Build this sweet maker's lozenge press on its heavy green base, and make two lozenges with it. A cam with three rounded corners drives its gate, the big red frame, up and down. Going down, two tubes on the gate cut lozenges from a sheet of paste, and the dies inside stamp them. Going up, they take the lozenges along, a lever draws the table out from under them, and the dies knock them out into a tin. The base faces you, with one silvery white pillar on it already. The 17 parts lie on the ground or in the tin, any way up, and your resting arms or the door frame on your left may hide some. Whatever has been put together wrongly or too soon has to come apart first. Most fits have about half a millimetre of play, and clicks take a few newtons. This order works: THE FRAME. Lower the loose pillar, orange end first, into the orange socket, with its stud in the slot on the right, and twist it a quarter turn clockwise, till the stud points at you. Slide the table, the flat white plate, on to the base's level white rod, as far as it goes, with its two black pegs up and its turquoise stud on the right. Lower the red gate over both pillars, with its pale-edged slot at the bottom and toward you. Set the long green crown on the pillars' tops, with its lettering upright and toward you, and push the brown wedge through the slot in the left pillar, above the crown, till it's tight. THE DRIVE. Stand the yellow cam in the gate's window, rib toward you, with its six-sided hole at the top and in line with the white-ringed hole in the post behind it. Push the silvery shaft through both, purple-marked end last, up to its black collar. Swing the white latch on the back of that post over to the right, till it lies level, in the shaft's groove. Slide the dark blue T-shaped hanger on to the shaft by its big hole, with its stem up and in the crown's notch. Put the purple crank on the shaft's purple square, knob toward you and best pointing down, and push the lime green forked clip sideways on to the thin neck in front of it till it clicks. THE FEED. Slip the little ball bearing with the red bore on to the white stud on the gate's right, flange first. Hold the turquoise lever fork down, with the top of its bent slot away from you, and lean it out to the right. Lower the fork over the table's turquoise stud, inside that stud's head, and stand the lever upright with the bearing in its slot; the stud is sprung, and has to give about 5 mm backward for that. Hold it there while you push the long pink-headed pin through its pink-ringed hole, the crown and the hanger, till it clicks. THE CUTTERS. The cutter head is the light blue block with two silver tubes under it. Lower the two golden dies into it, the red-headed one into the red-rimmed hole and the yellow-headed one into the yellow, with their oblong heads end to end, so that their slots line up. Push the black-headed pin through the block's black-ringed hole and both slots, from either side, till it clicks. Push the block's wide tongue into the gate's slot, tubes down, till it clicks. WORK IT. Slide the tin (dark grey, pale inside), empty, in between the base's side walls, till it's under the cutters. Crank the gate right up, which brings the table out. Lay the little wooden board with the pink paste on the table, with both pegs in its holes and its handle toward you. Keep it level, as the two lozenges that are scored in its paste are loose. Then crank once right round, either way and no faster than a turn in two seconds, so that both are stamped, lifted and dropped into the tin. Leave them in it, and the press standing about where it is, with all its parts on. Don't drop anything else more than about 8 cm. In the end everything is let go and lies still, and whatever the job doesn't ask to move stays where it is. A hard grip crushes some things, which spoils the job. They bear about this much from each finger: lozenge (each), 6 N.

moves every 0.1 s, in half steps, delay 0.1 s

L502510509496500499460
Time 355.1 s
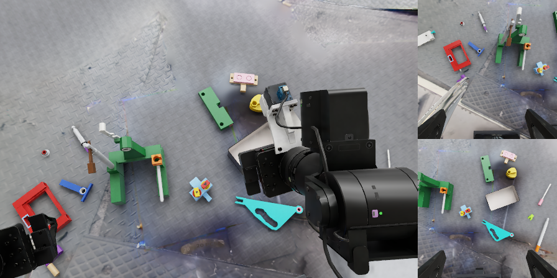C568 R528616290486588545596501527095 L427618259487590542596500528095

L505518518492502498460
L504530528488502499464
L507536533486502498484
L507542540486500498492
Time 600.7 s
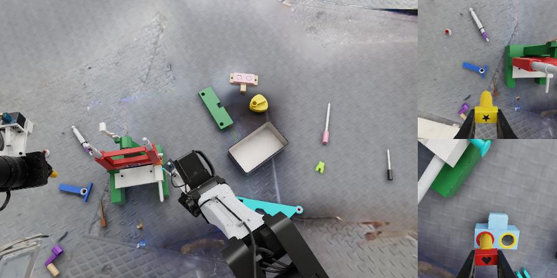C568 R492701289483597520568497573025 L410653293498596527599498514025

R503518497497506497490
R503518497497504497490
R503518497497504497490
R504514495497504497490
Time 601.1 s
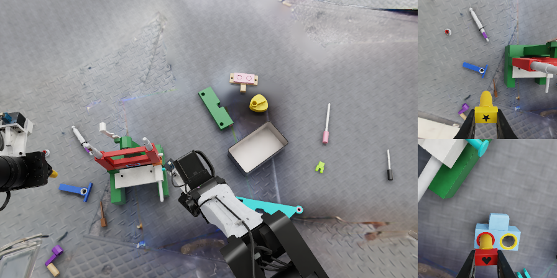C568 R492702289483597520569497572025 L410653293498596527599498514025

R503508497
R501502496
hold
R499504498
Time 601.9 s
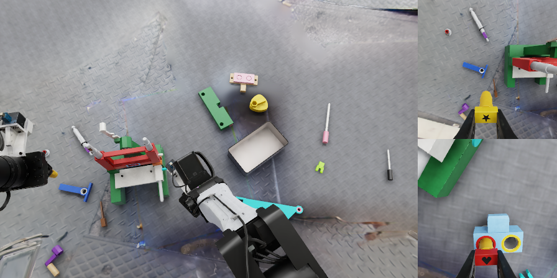C568 R492704289485597519570497571025 L410653293498596527599498514025

R498510499
R498506501
R496504501
R496500501
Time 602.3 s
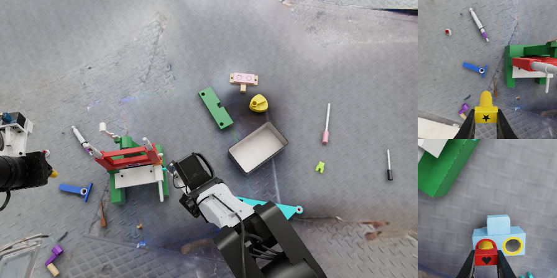C568 R493706289486597519570497571025 L410653293498596527599498514025

hold
hold
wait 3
R498498499500498500540
R498500499500498500540
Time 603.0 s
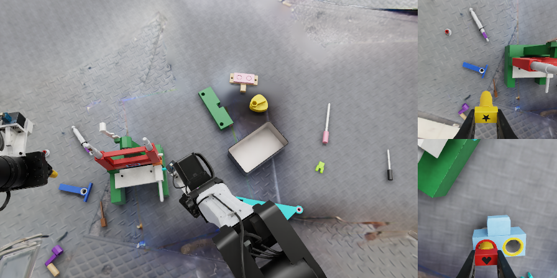C568 R492706289486597519570497571029 L410653293498596527599498514025

R499500502500498500540
R499500502500498500531
R499498502500500500526
R499498502500500500511
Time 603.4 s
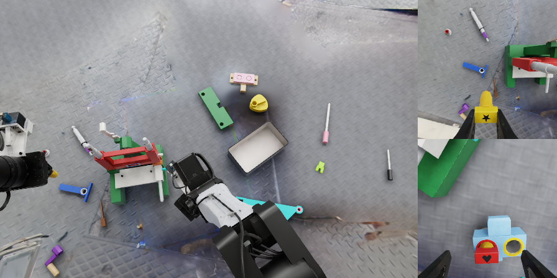C568 R492706289485597519570497571088 L410653293498596527599498514026

hold
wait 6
R508496500511498512500
R515492500520496524500
R520494497529494535500
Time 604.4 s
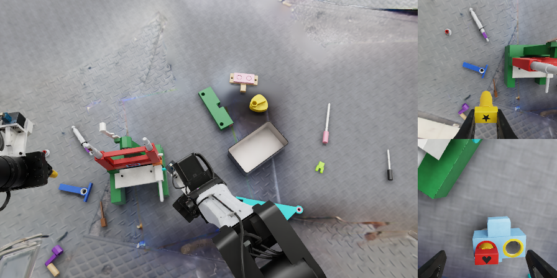C568 R493706288484597520570497571094 L410653293498596527599498514026

R512488510537494544500
R497486524543492546500
R487484530541490545500
R484480533540490541500
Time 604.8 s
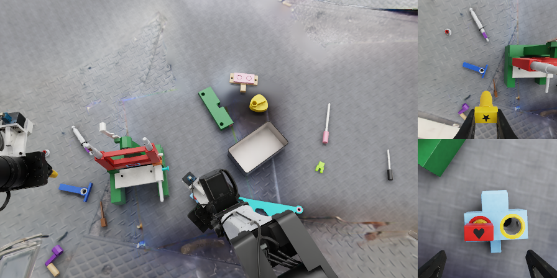C568 R499710285471591530570499571094 L410653293498596527599498514026

R481478530531490532500
R484484520528490527500
R487486515526490526500
R496494507525492528500
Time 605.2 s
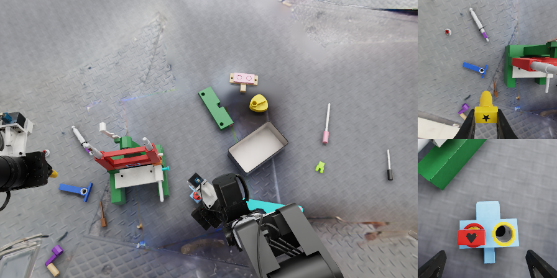C568 R499709288459582540569500572094 L410653293498596527599498514026

R498494506525492528500
R491482510523492523500
R485472515522492519500
R483468516517494513500
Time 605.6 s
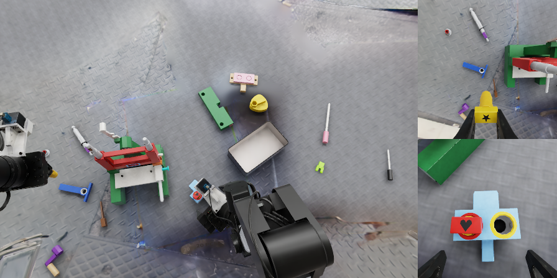C568 R501712287452576544568501573094 L410653293498596527599498514026

R488478507512496510500
R494486500506496508500
R494486498506496508500
R497490497503496505500
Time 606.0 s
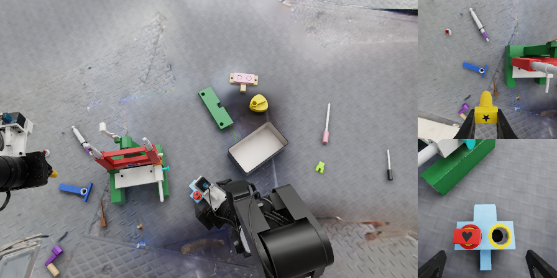C568 R499710289449572547567500574094 L410653293498596527599498514026

R497494497
R498496499
hold
hold
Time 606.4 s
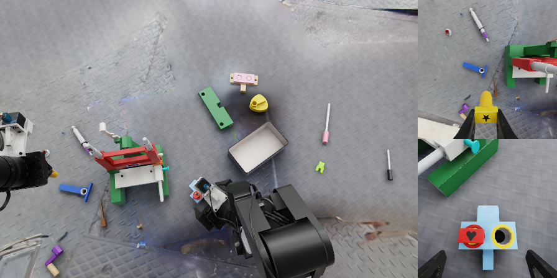C568 R499709288447571546566501575094 L410653293498596527599498514025

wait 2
R498502506
R493508509
R492512512
R489518516500502500500
R492518514
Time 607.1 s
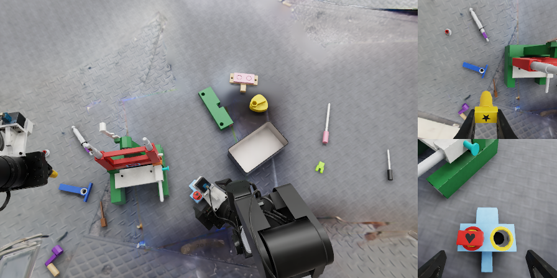C568 R498709289447570547566500575094 L410653293498596527599498514025

R492518512
R490518514
R490518512
R493516509
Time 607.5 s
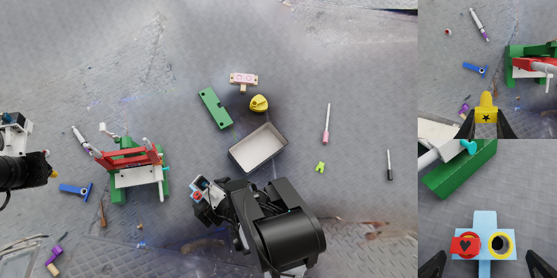C568 R497711291446570547566500575094 L410653293498596527599498514025

R496512505
R496510505
R499510504499506498500
R499510502
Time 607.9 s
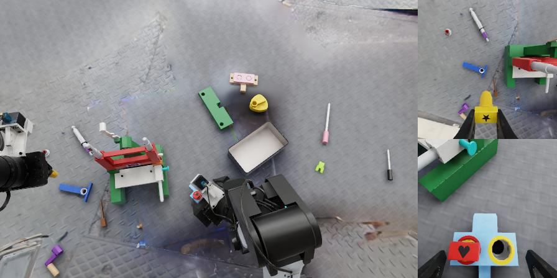C568 R497712291446570547566500575094 L410653293498596527599498514025

R501506502
R501504502
hold
hold
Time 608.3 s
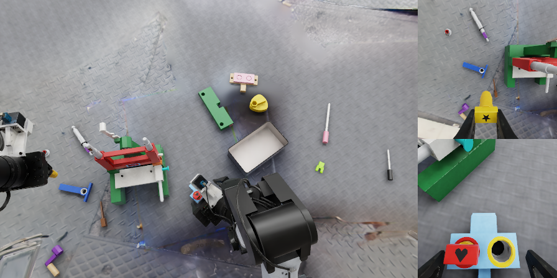C568 R497713292448571548567500574094 L410653293498596527599498514025

hold
R500500500500498500460
R501500498500498500460
R501500498500498500460
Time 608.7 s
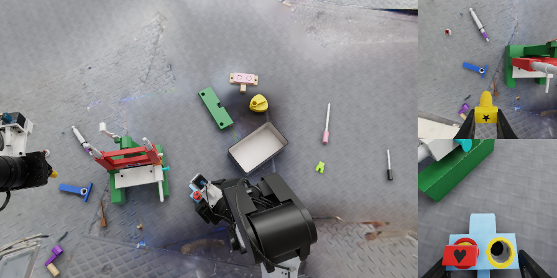C568 R497713292448571548568499574070 L410653293498596527599498514025

R501500498500498500460
R501500498500498500460
R501500498500498500460
hold
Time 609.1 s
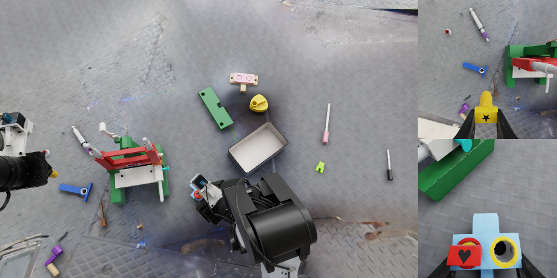C568 R497713292448571548568499574066 L410653293498596527599498514025

hold
hold
hold
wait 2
R499486498
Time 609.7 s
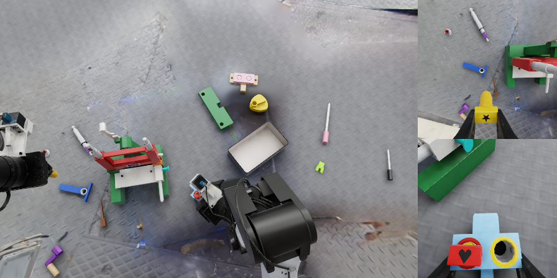C568 R497713292448571548567499574066 L410653293498596527599498514025

R499470498
R499456498
R500446500
R491438495499514502490
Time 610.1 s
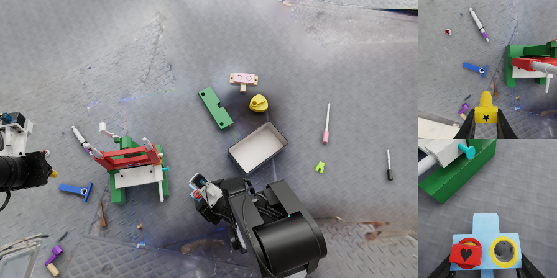C568 R496709292448570548567499574066 L410653293498596527599498514025

R482434489496528501490
R458432486495542503490
R445434490493554502490
R445452497494558500490
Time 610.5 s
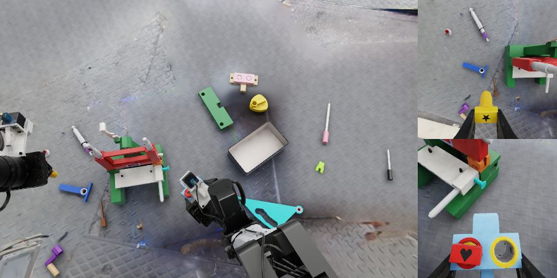C568 R489698289449569551570499571066 L410653293498596527599498514025

R449460510496562501490
R461464520500558500490
R459464521501558502490
R450466521503554503490
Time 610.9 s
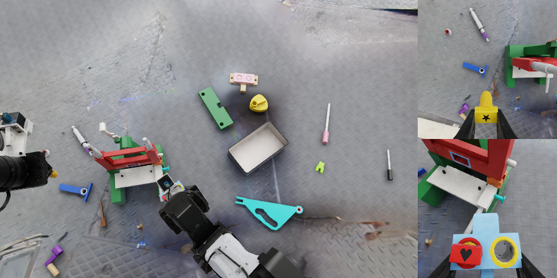C568 R476693286459572556581501558066 L410653293498596527599498514025

R451472519504550501490
R448480516504550501490
R448484514504550501490
R450486515506548502490
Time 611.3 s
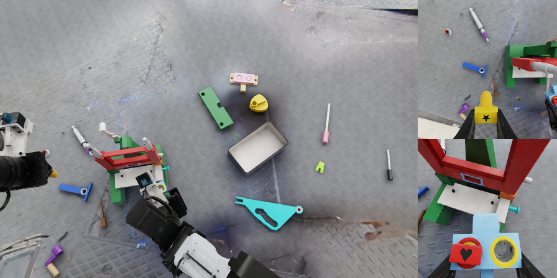C568 R464690286468573561589501545066 L410653293498596527599498514025

R451496517508550502490
R459506520508550500490
R465510519508546500490
R484504518510538501490
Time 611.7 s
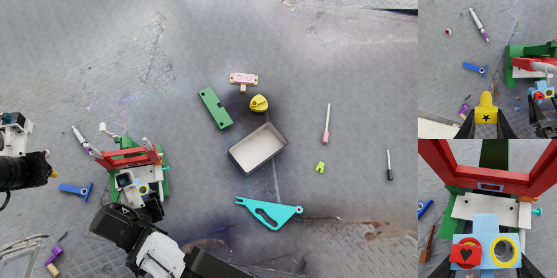C568 R452693286479574564595501530066 L410653293498596527599498514025

R500496529512530501490
R507492540513524499490
R506490543515518500490
R504486537514514502490
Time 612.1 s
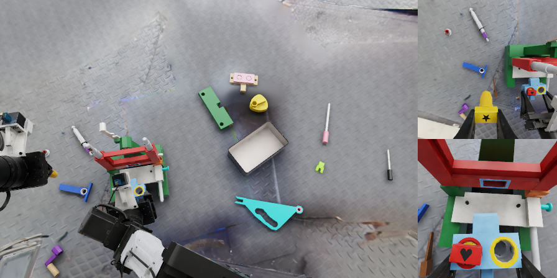C568 R450696287484575565597501523066 L410653293498596527599498514025

R507484540514514502490
R503484540514514502490
R500484544514512502490
R498484543514510502490
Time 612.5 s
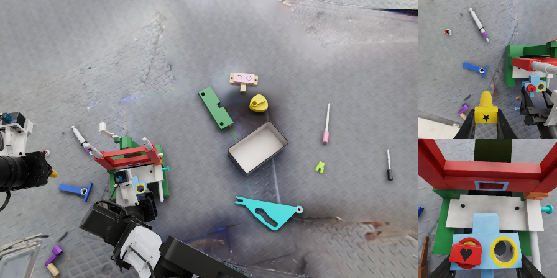C568 R450698289486575565598500521066 L410653293498596527599498514025

R498484543514510502490
R495482538514508502490
R495480532513508504490
R497478526513508504490
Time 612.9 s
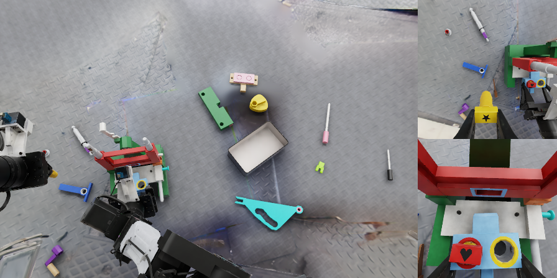C568 R450699291487575565598500520066 L410653293498596527599498514025

R497476526513508504490
R497476526513508504490
R497476526513508504490
R497478526513508504490
R497478526513508504490
R497478524513508504490
R497478524513508504490
R497478524511508505490
R497478524511506505490
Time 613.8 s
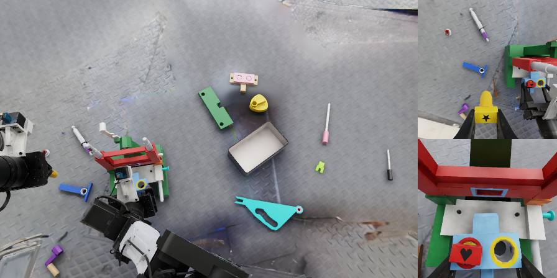C568 R450699291488575566598499520066 L410653293498596527599498514025

R497478524511506505490
R497478524511506505490
R497478524511506505490
R495478524511506505490
R497478524511506505490
R499478516511508505490
R500478508511510505490
R503478503513510506490
R505478497513512504490
R505478497512510503490
R504478499507508504490
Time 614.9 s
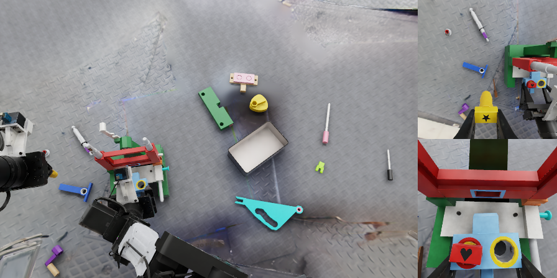C568 R450698292489572569599499517066 L410653293498596527599498514025

R504484493
R503488488
R501492488
R503494490
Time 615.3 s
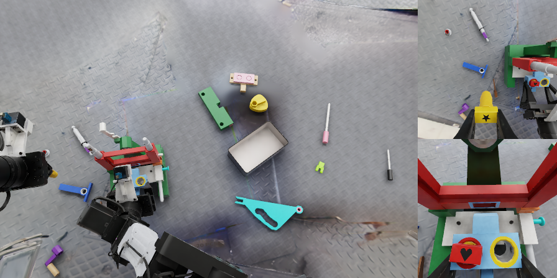C568 R450696294491568572599499514066 L410653293498596527599498514025

R504496493494498500490
R505498495494498500490
R504502493494498498490
R500504492492496498490
